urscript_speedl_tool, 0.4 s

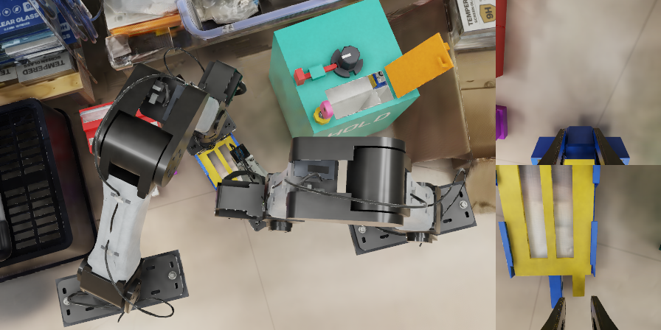R 33 1092 120, -7 98 16, 84 -2 54, 26. L -83 1119 254, -4 100 7, 84 -1 54, 28. Camera 1157, 0 99 17, 100 0 0

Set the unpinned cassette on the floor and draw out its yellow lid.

speedl(in_tool([0.000, 0.000, 0.000, 0.00, 0.00, 0.00]), a=5) # right
rq_move(186) # right
speedl(in_tool([-0.004, -0.001, 0.024, 0.01, -0.01, -0.01]), a=5) # left
rq_move(255) # left
